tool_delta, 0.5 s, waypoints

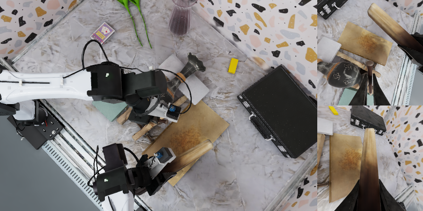R 34 715 -77, 78 61 14, 47 -41 -78, 37. L -9 693 77, 44 83 -35, -35 -20 -92, 12. Camera 872, 0 99 17, 100 0 0

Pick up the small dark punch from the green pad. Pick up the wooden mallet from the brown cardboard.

R509473527511492515463 L455482472519487449488
